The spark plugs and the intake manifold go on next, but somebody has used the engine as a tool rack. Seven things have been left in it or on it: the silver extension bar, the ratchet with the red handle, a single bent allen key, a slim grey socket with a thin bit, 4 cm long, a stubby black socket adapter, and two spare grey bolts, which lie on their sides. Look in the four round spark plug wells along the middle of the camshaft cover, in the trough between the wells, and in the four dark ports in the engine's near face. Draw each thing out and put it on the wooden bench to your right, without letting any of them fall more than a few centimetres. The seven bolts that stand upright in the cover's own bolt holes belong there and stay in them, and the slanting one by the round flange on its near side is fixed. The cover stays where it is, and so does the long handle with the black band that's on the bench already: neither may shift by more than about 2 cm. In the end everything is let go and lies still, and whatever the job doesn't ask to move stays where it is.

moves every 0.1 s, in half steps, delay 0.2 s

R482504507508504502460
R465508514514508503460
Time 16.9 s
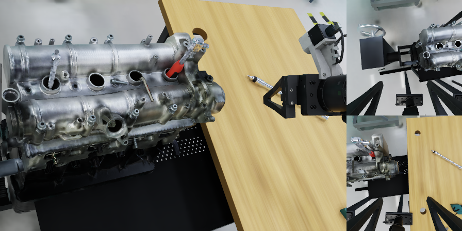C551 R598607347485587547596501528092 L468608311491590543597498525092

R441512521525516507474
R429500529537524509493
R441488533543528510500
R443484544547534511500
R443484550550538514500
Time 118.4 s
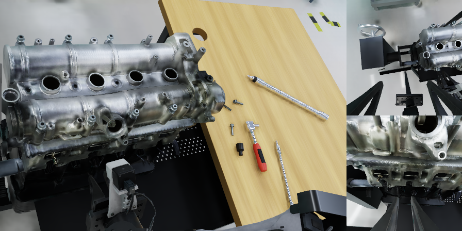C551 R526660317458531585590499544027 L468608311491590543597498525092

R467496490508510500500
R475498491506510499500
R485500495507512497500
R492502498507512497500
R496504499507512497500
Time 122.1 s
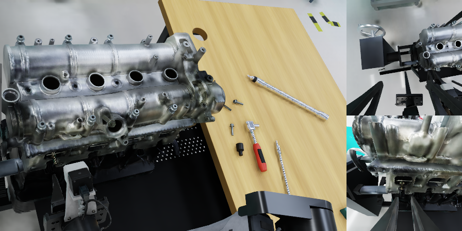C551 R511660315462526589591496540027 L468608311491590543597498525092

R471486523497498506500
R474486519497498506500
R476488518499498506500
R479490516499498506500
R479490514499498506500
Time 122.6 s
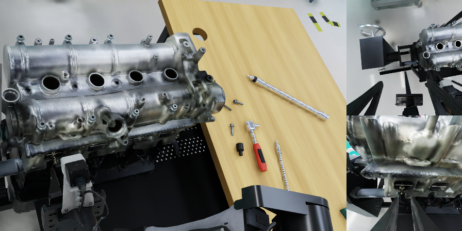C551 R509661318462526589591496541027 L468608311491590543597498525092

R481488513497498507500
R480486508497498507500
R480484508497498507500
R482484509498500508500
R482484509498500508500
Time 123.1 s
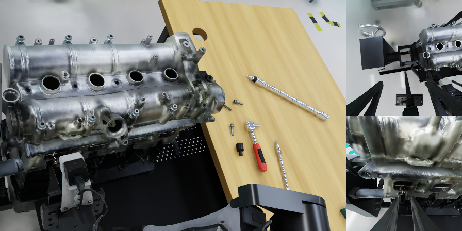C551 R509661319462526588591495541027 L468608311491590543597498525092

R486488508
R493496505
hold
hold
hold
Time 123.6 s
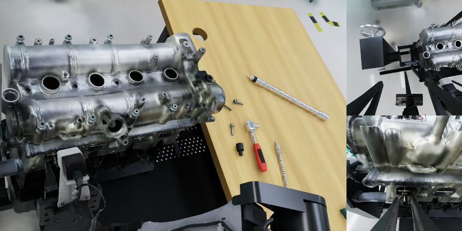C551 R507659320461526588591498541027 L468608311491590543597498525092

R497500504
R497500506
R497500506
hold
R498498500500500500473
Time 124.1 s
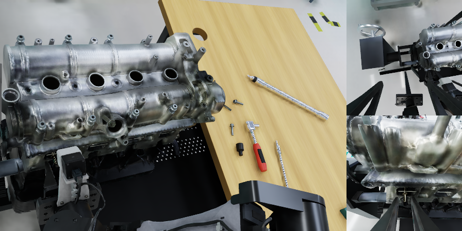C551 R507660320461526588591499541027 L468608311491590543597498525092

R500498500500500498473
R500498500500500498491
R500500500500500498492
R502500500500500498492
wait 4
R507500487
R513500474
R524498450
R538494430
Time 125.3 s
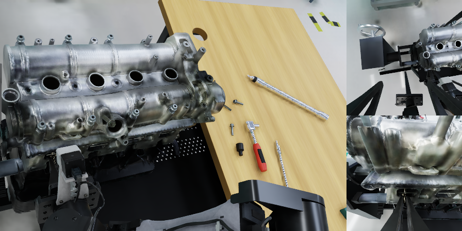C551 R506659321461526588591499541009 L468608311491590543597498525092

R564494435496502499492
R588496458494506497492
R602492497494512499492
R608494521494514499492
R608498531492514498492
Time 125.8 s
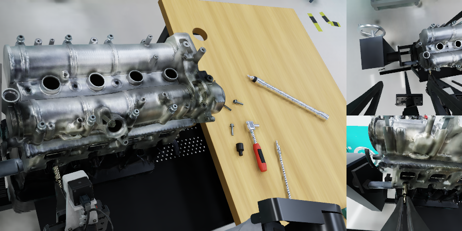C551 R511660310458528586590498544009 L468608311491590543597498525092

R607500539492514498492
R601500536490512498492
R597504533489508496492
R572508520491506496492
R572510520491504496492
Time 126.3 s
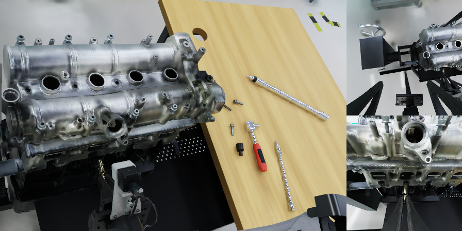C551 R529658316465532588593499537009 L468608311491590543597498525092

R577514521489504494492
R596514531487506493492
R570508520491502494492
R566514515491500492492
R572520516490498488492
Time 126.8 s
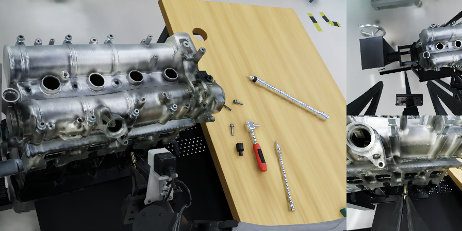C551 R545657323471537588595502531009 L468608311491590543597498525092

R591522526490502488492
R566516515492498490492
R561522510492494490492
R567528511490494488492
R586530519490498490492
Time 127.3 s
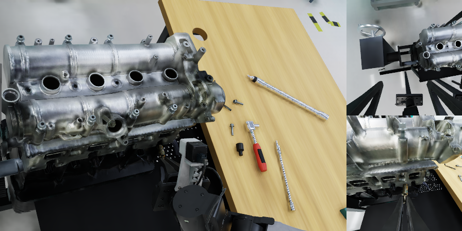C551 R559656329475541587596503527009 L468608311491590543597498525092

R558524507492494490492
R551530502492488490492
R555536502492486490492
R575536511491492492492
R546528503493488495492
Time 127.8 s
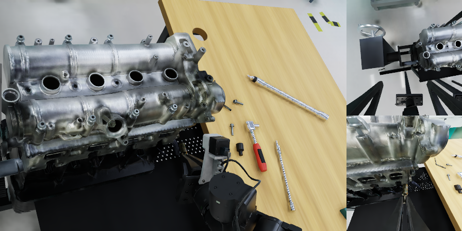C551 R573658334479545587597502523009 L468608311491590543597498525092

R535532497493482495492
R537534497494478497492
R561540502493484497492
R529528497496480499492
R517522495498474502492
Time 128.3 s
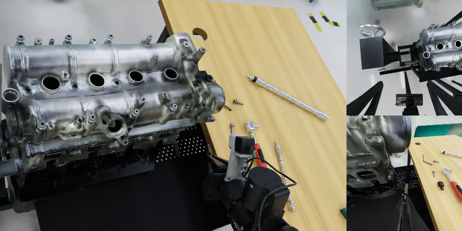C551 R588660338483547586598500519009 L468608311491590543597498525092

R520526494500472502492
R551530498500480502492
R521524496500478502492
R513512498506472501492
R519498506514470501492
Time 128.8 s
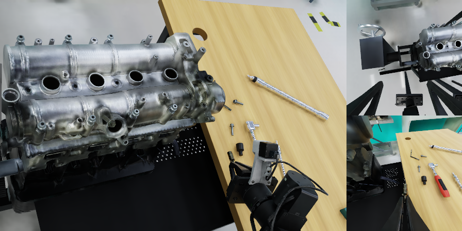C551 R606666339488552584599501513009 L468608311491590543597498525092

R553498510515480499492
R530488512517478497492
R528474522524476492492
R535470527529478489492
R548478524524484490492
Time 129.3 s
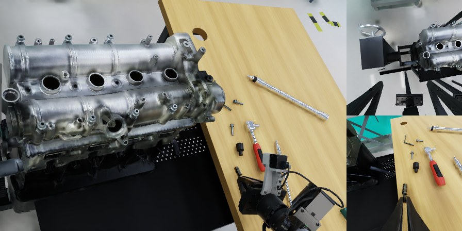C551 R616674336482558579598508516009 L468608311491590543597498525092

R533484519520484492492
R515486517520482490492
R509490518520484492492
R503500515517488495492
R504498513515490495492
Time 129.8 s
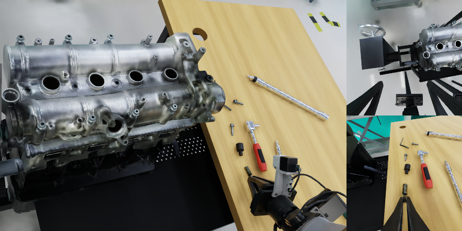C551 R624676338480556581598506520009 L468608311491590543597498525092

R504494513517490495492
R500492510515492497492
R496494509513492498492
R494494511513492498492
R492500509513492498492
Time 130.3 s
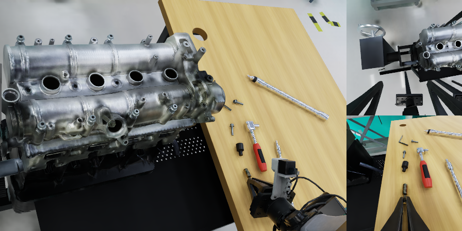C551 R626679338479555581597504522009 L468608311491590543597498525092

R491500506510494500492
R489498502508496502492
R486498497506496501492
R487498495
R485500495
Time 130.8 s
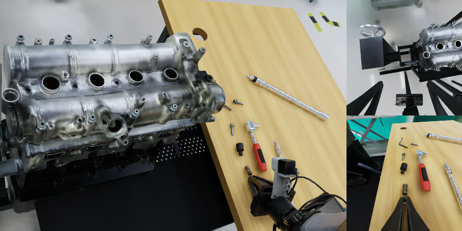C551 R627679340479552583597501524009 L468608311491590543597498525092

R483500495
R485500495503496505492
R486498497501498504518
R490498498501498504518
R494498499502498502514
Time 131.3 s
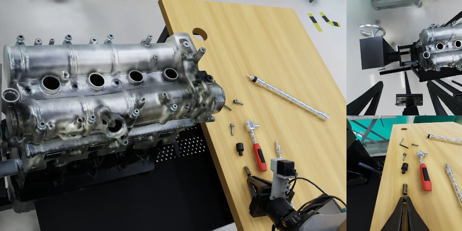C551 R626680340479551583597501524009 L468608311491590543597498525092

R498496502
hold
hold
hold
hold
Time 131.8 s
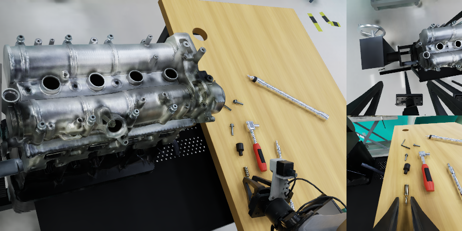C551 R625679339477550583597502526026 L468608311491590543597498525092

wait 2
R503486494
R504474489
R507442475500500500540
R507420465498500502540
R502406458495498505540
R487412451489494514527
R473442452486492522517
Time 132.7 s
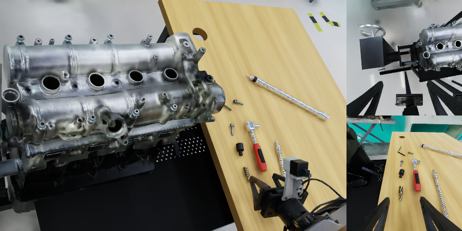C551 R629670338482547586597495523065 L468608311491590543597498525092

R465464459486492522500
R461488472488492520500
R469494482493494515500
R480494490496496509500
R489492494499498506500
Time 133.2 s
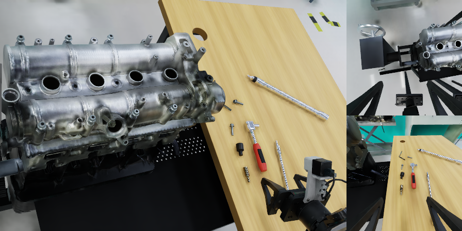C551 R629657332480549585597498524091 L468608311491590543597498525092

R493490497
R494490497
R498490500
R500492500
R500496500
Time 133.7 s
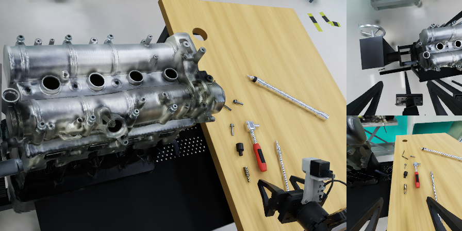C551 R628657331478550584597501525091 L468608311491590543597498525092

hold
hold
hold
hold
hold
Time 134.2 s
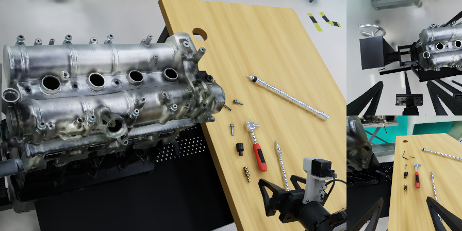C551 R627656331477550584597502525091 L468608311491590543597498525092

hold
hold
hold
hold
hold
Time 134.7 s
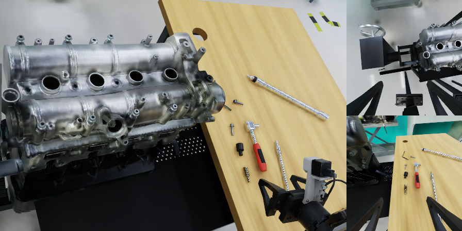C551 R627656331477550584597502525091 L468608311491590543597498525092

hold
hold
hold
hold
hold
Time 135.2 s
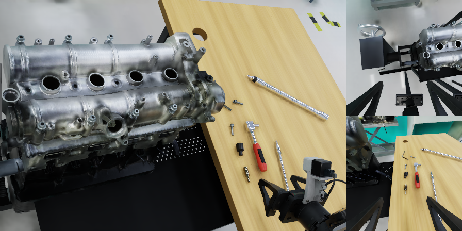C551 R627656331477550584597502525091 L468608311491590543597498525092

done
